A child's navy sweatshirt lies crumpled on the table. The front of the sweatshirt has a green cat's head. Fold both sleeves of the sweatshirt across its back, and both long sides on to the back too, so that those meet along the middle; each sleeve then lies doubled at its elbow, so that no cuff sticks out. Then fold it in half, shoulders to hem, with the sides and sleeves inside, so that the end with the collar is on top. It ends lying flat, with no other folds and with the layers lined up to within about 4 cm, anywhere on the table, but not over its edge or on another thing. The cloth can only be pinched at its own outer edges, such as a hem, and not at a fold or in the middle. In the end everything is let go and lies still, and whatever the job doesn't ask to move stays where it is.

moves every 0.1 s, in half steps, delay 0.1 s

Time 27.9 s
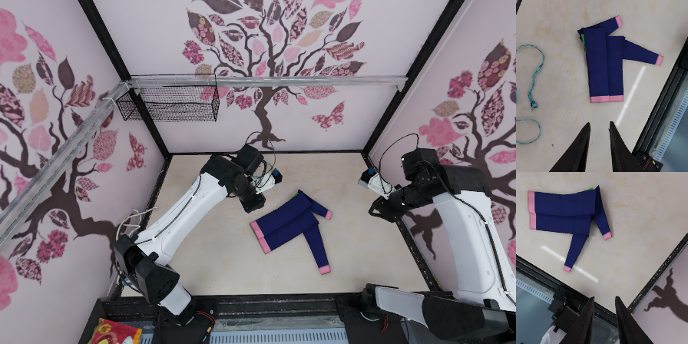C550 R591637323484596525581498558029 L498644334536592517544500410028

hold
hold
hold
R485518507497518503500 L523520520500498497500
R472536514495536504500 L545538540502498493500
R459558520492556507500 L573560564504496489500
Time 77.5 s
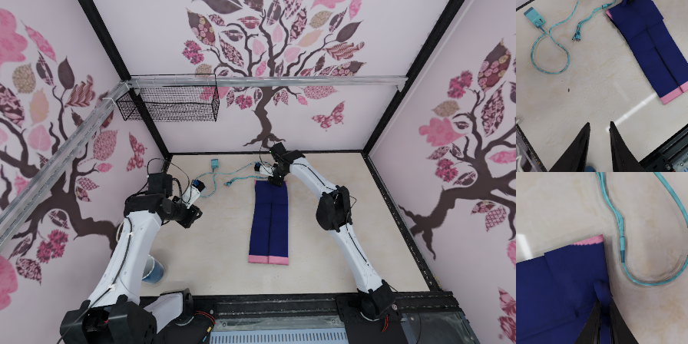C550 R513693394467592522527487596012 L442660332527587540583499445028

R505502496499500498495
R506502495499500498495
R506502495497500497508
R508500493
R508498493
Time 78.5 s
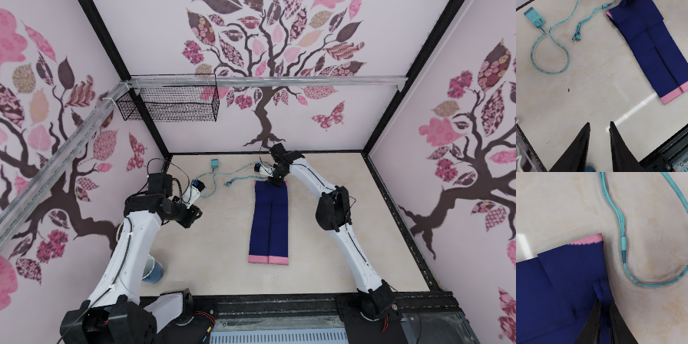C550 R513694394467592521526488596011 L442660332527587540583499445028

hold
hold
hold
hold
hold
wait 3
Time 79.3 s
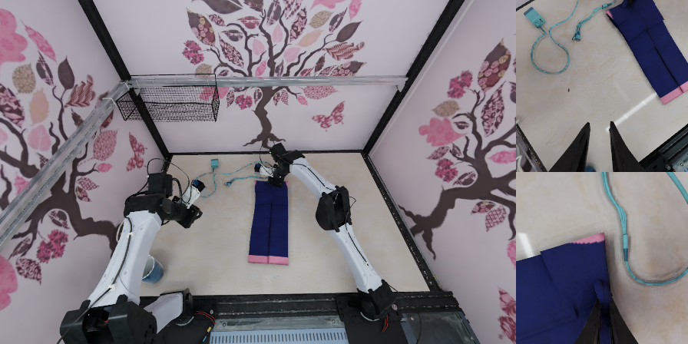C550 R514694394467592520526488596012 L442660332527587540583499445028

hold
hold
R500464500507500499500
R499428496511500498500
R498386483516500497500
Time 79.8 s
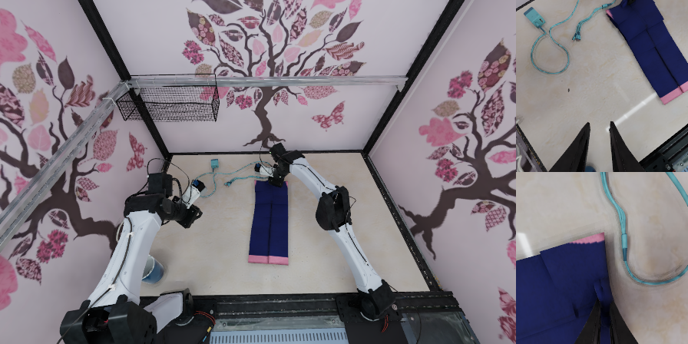C550 R514694394468593521527488596012 L442660332527587540583499445028

R492348472520500499500
R485320458523498502500
R481310448522498504500
R484326432517500504500
R489346420510502505500
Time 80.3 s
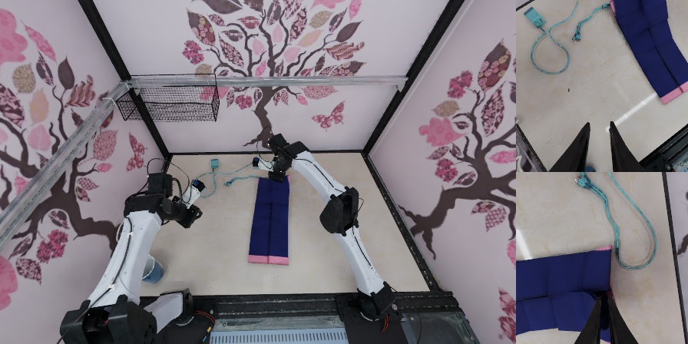C550 R513672386472592527524479595012 L442660332527587540583499445028

R488358410508504506500
R489360404508504506500
R487374390517504504500
R488390381525504502500
R487416374534504500500
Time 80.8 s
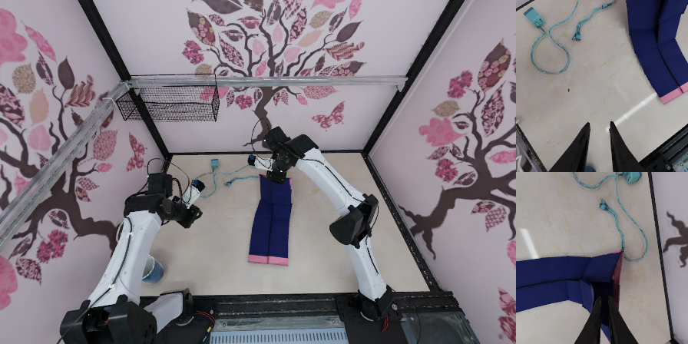C550 R511651367475592529523476594012 L442660332527587540583499445028

R476418389546504505500
R470446401550506509500
R470472407550508509500
R472498413546510511500
R468508417546512513500
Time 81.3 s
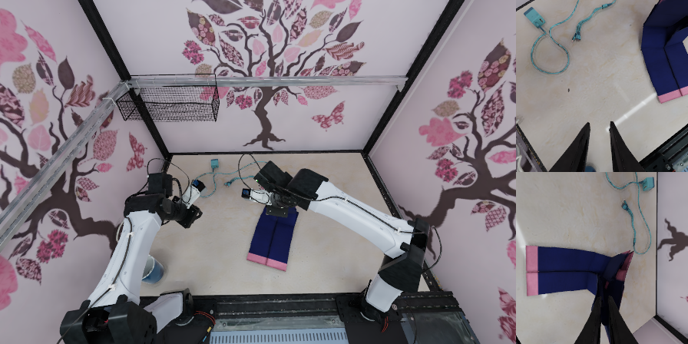C550 R510648336481588544514458590012 L442660332527587540583499445028

R469522427543512516500
R471534433540512519500
R472544440535514520500
R470550441532514522500
R468560451528514523500
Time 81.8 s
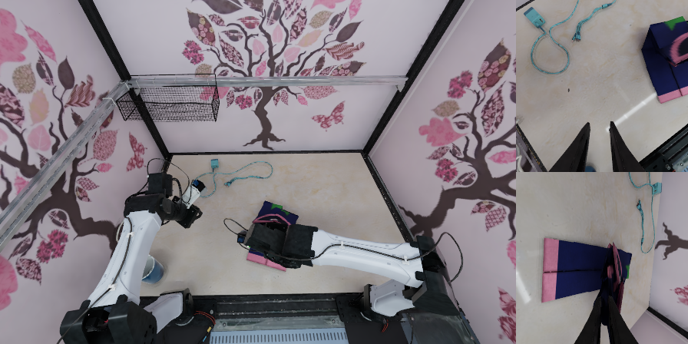C550 R508663314485580558508442581012 L442660332527587540583499445028

R469572461524512524500
R469572474520512523500
R470574481515512521500
R468538493513510521500
R470506502510510521500
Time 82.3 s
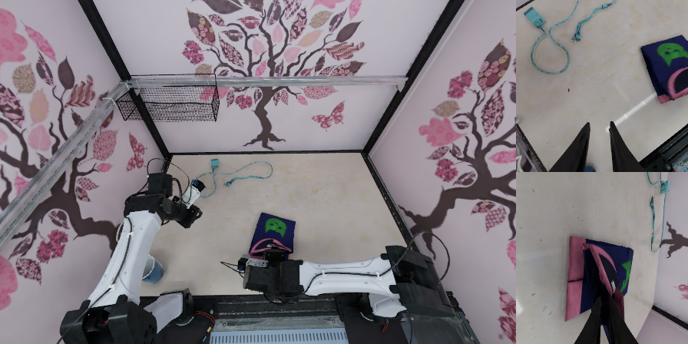C550 R508681304485574565510435576012 L442660332527587540583499445028

R471484509510508521500
R477484510509506516500
R480486507507504515500
R482488507505504512500
R485490505505504509500
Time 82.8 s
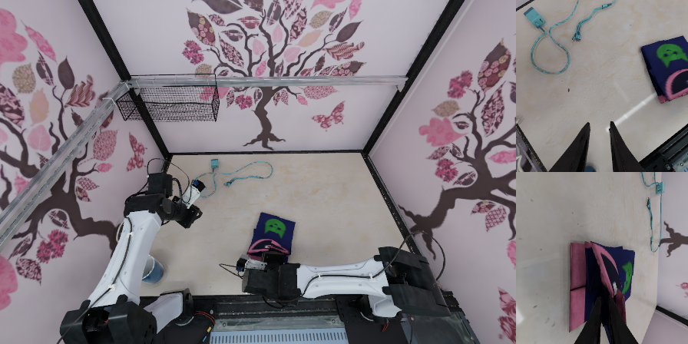C550 R506682304482572568516434574012 L442660332527587540583499445028

R491494502504502505500
R493496501
R494496500
R496498501
R496498501
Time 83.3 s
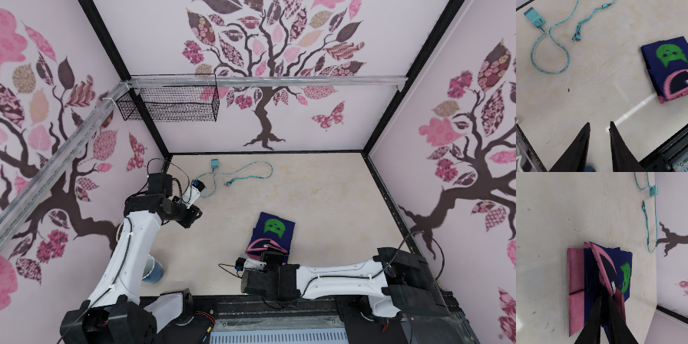C550 R505681305481570569518433572012 L442660332527587540583499445028

R496496501
R496496501
R497496500
hold
hold
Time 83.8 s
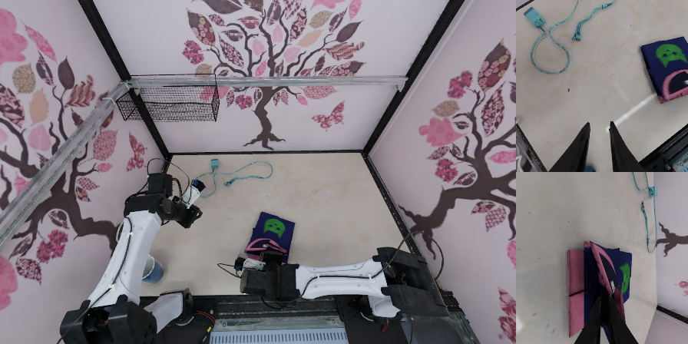C550 R504681305481569569519433572012 L442660332527587540583499445028

hold
hold
R502500499500500500528
R503500500500500500528
R502500499500500500516
hold
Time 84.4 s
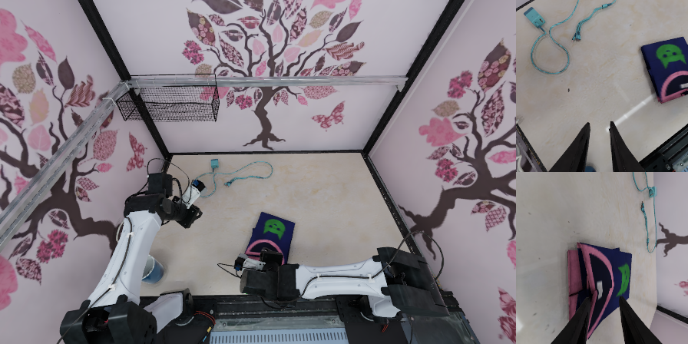C550 R504681305481569569519433572039 L442660332527587540583499445028

hold
hold
R505468488
R509436474
R527402464495504504500
